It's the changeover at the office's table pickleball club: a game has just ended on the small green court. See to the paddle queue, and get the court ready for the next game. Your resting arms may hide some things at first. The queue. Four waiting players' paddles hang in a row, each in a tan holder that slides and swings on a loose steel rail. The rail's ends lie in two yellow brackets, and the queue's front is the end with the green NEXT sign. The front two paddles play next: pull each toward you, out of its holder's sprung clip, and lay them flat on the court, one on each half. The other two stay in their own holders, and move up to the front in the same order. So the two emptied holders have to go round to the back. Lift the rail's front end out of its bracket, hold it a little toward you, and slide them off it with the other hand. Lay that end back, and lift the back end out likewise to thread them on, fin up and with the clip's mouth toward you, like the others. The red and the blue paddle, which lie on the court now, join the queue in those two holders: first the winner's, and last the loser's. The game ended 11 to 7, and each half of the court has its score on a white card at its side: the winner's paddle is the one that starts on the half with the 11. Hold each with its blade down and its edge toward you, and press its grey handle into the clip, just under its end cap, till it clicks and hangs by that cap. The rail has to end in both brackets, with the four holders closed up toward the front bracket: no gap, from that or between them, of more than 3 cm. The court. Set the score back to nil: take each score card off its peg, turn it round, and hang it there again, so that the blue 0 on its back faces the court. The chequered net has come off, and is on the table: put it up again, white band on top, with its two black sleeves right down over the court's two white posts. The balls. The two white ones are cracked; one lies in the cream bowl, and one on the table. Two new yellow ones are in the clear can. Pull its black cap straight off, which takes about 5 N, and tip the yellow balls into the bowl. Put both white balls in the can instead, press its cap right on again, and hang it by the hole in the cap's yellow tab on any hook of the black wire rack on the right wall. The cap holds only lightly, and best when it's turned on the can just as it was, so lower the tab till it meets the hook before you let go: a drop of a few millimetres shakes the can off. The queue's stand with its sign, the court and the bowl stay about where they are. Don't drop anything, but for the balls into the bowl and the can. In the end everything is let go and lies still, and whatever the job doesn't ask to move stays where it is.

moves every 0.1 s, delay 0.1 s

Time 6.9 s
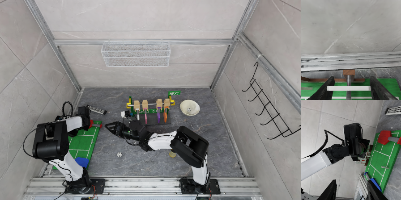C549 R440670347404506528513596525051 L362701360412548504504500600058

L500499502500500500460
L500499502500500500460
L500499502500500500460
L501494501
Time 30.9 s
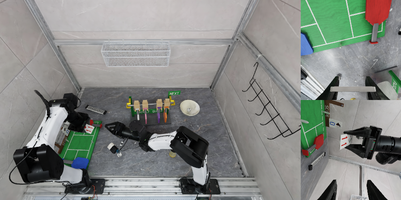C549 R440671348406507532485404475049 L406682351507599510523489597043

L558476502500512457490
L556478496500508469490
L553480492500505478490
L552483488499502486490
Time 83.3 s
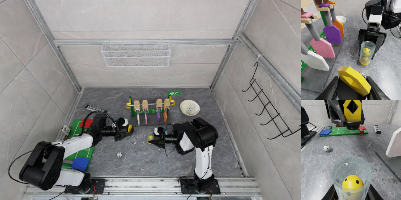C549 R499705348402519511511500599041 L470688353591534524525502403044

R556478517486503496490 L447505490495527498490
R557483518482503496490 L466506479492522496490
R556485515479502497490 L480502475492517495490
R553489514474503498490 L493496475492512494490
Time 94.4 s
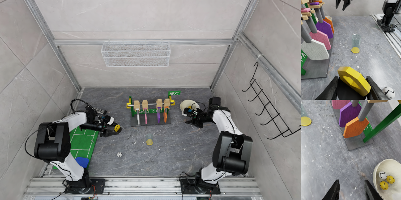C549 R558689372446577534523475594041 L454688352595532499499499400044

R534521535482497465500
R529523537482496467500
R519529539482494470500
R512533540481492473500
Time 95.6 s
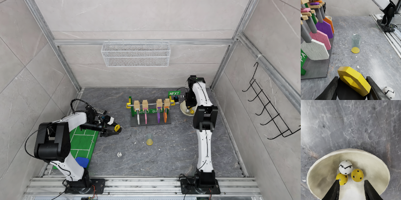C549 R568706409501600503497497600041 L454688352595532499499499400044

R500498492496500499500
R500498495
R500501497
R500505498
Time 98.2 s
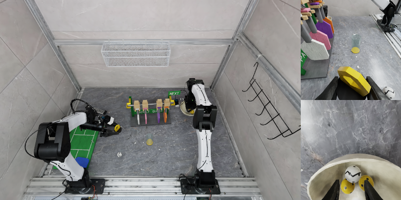C549 R569712407503600497497503600041 L454688352595532499499499400044

R499499503503500500500
R500499502503500500500
R500497503503500500500
R500496504504500500500
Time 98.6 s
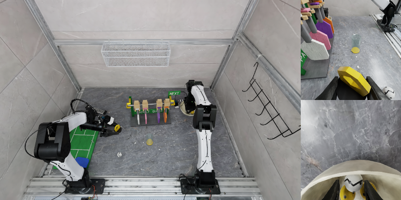C549 R569716406503600496497504600041 L454688352595532499499499400044

R500495504504500500500
R500496503504500500500
R499494503504500500500
R500500500500500500500
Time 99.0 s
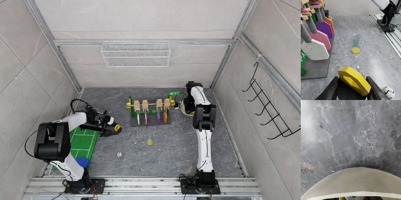C549 R569719407503600496497504600041 L454688352595532499499499400044

R500500500
hold
hold
R500500498
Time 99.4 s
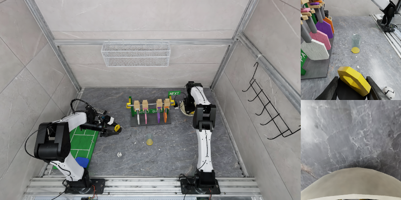C549 R569719407503600497497503600041 L454688352595532499499499400044

R500499498
hold
hold
hold
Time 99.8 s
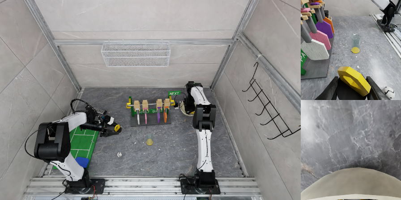C549 R569719407503600496497504600041 L454688352595532499499499400044

hold
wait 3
R500491501502500500500
R499483501
R499474501
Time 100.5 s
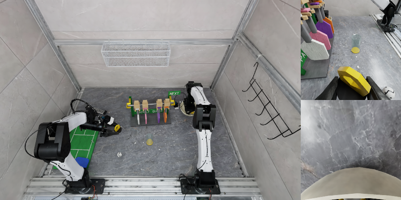C549 R569719407503600496497504600041 L454688352595532499499499400044

R499467501503500500500
R499466499
R498469495501500500500
R498476496
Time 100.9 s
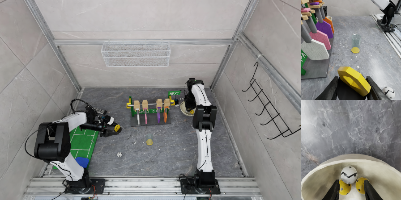C549 R569711408503600499497501600041 L454688352595532499499499400044

R499486495
R498491496
R499492498
R499492499
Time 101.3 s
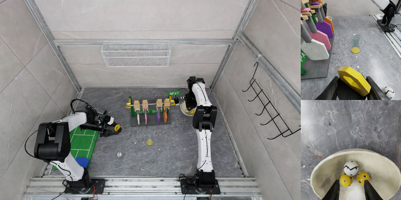C549 R569708407503600498497502600041 L454688352595532499499499400044

R499492500
R499492500
R499492501
R499493500
R499493500
R499493501
R499495501
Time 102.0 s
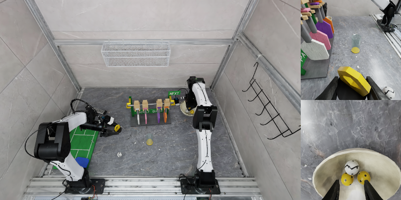C549 R569707407503600498497502600041 L454688352595532499499499400044

hold
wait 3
R500503500
R500506500
R500508501
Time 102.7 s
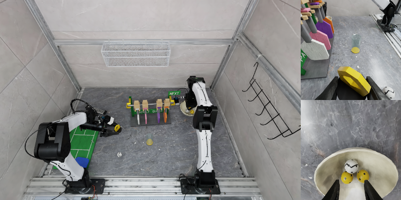C549 R569707407503600499497501600041 L454688352595532499499499400044

R500508503
R500509504
R500508503
R500508503
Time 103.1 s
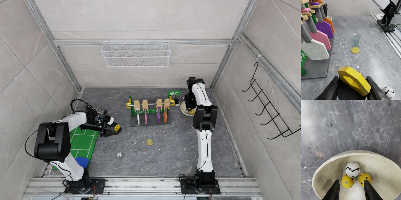C549 R569709406503600498497502600041 L454688352595532499499499400044

R500508504
R500507504
R500508503
R500508504
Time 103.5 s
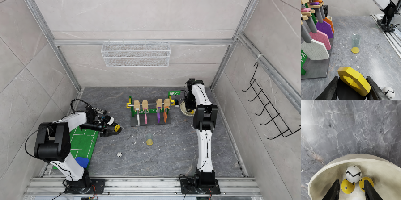C549 R569712406503600498497502600041 L454688352595532499499499400044

R500507503
R500507504
R500508503
R499508503
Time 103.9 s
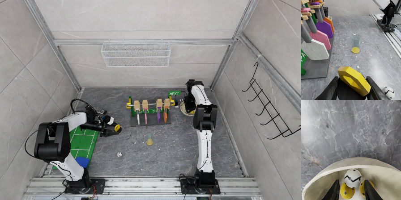C549 R569714406503600498497502600041 L454688352595532499499499400044

R500508503
R500508504
R500508503
R500505503
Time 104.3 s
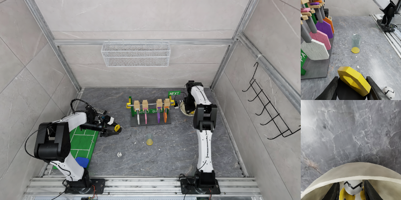C549 R569717406503600498497502600041 L454688352595532499499499400044

R500503502
R500501503
R500501502
hold
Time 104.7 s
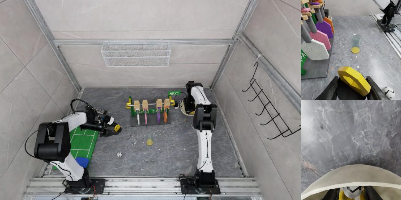C549 R569717407503600499497501600041 L454688352595532499499499400044

hold
hold
hold
hold
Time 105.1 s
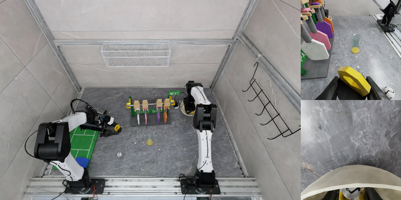C549 R569718407503600499497501600041 L454688352595532499499499400044

R500500500500500501480
R500500500500500501480
R500500500500500500489
R500500500500499500493
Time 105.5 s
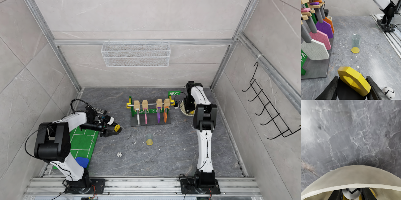C549 R569718407503600499497501600029 L454688352595532499499499400044

R500500500500500501493
R500500500500500500493
R501480500504500500490
R503460501507500500490
R504443502511500500490
R505435503513500500490
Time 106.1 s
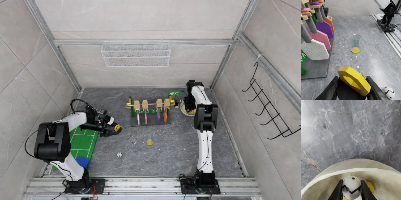C549 R569715407503600501497499600029 L454688352595532499499499400044

R504449482509499500490
R504467461504499500490
R505483441
R506488440500500500490
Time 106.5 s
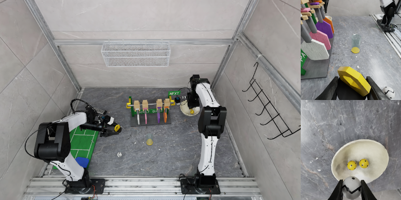C549 R568695398503599511497490599029 L454688352595532499499499400044

R506490443
R505490445
R499492445
R494493446501499500490
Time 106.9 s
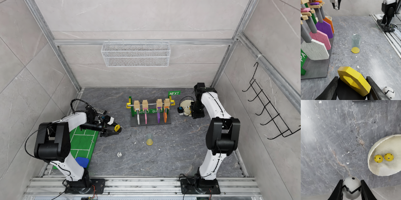C549 R569690375503599510497490599029 L454688352595532499499499400044

R486495449499499500490
R479497450
R468499450496500501490
R463500448495501500490
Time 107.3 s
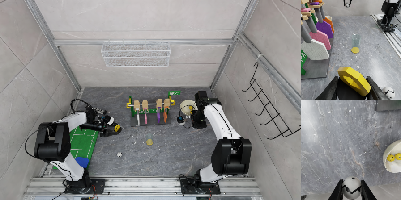C549 R564686357502599513495487599029 L454688352595532499499499400044

R457501450494503500490
R454502452493505499490
R453503455492506499490
R454503458492508498490
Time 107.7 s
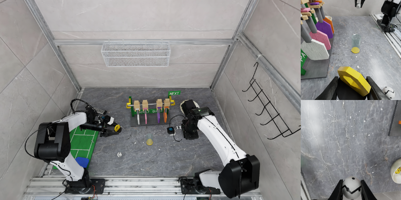C549 R550684342500599512490488599029 L454688352595532499499499400044

R454504467493509497490
R454505475493510497490
R453506492494510497490
R450506506496510497490
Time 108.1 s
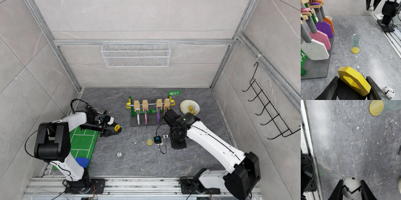C549 R531684328499600505489495599029 L454688352595532499499499400044

R447508523497509498490
R444510533498507499490
R443512544499505499490
R441514548499504500490
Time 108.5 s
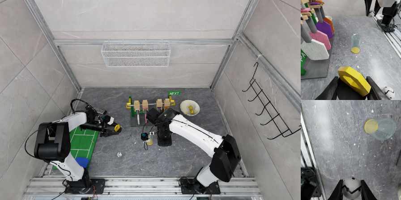C549 R517686331502600501493499600029 L454688352595532499499499400044

R451518541
R462522532
R479528516
R486530509
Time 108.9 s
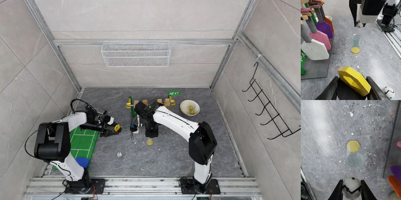C549 R501690345501600501496499600029 L454688352595532499499499400044

R491524505
R494520503
R494516503
R495515502497500498490
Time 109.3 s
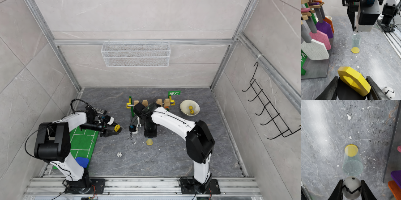C549 R500694346501600502497498600029 L454688352595532499499499400044

R496515501497500498490
R496515501497500498490
R497511501
R497506501
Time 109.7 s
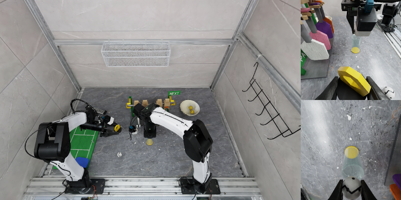C549 R499696347502600500497500600029 L454688352595532499499499400044

R498501500
hold
hold
hold
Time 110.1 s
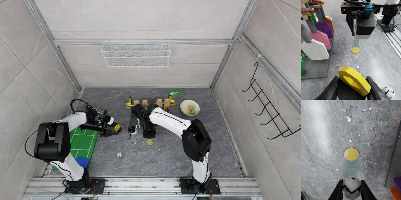C549 R498697347502600500497500600029 L454688352595532499499499400044

hold
R500500501500500500516
R500500500500500500516
R500500501500500500512
hold
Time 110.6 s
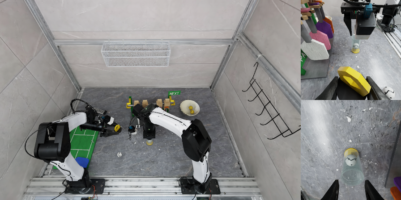C549 R498697347502600500497500600043 L454688352595532499499499400044

hold
hold
R495485496
R490471492501502501500
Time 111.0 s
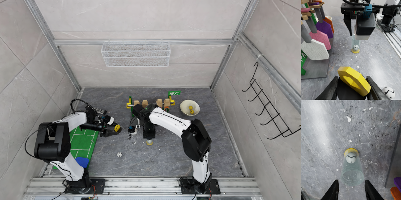C549 R498697347502600500497500600043 L454688352595532499499499400044

R475476479501505504507
R466489467500507505507
R460503458499510505509
R455506458500512506506
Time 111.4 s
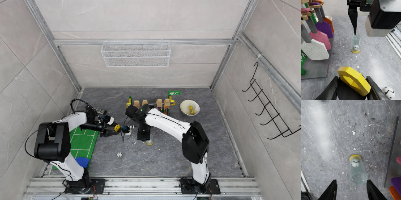C549 R489692341498600502498498600050 L454688352595532499499499400044

R453510463501514507508
R452515468501515508505
R451520476501515509505
R450522482501515509500
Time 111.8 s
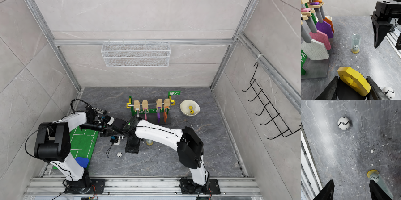C549 R476694328493600502505498600058 L454688352595532499499499400044

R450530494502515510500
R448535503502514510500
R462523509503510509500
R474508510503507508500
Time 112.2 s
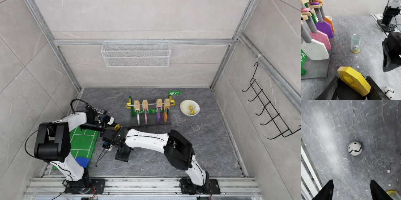C549 R463705321489599502517499599060 L454688352595532499499499400044

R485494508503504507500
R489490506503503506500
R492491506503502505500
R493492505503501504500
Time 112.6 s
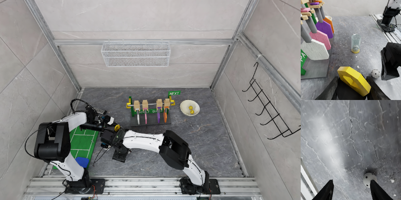C549 R458709323486599504522500598060 L454688352595532499499499400044

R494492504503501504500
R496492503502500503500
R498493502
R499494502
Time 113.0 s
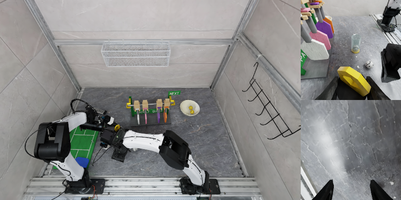C549 R457709323484599504523499597060 L454688352595532499499499400044

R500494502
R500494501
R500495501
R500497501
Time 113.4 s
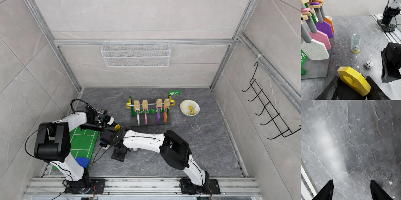C549 R456708323482598505523499597060 L454688352595532499499499400044

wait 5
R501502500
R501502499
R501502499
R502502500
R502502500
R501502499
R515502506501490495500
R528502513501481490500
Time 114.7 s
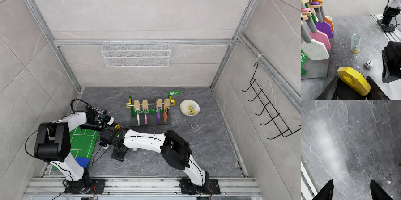C549 R456707324482598505522499598060 L454688352595532499499499400044

R540502518501472487500
R547501522500469485500
R548500521498466485500
R549499517497463485500
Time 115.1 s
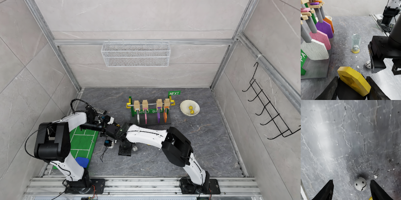C549 R464707329490599504502496600060 L454688352595532499499499400044

R535499509497472489500
R522498502498482493500
R511498496498490496500
R507497495499494497500
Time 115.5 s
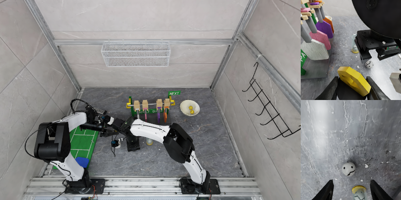C549 R475708336500600501475499597060 L454688352595532499499499400044

R506497496499497498500
R505498496
R504498497
R503499497
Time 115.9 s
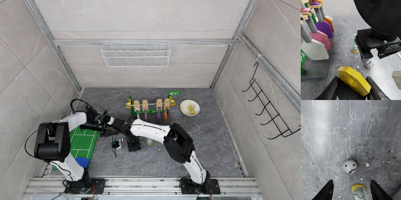C549 R475707335501600501471499596060 L454688352595532499499499400044

R502500497
R501502498
R501502498
R500502499
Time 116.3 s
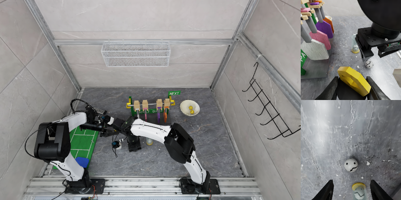C549 R476707335502600501471500596060 L454688352595532499499499400044

R500502499
R500502499
R500502499
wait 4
R500504500
R500507500
R499508500
R497509501
R496510501
R496510501
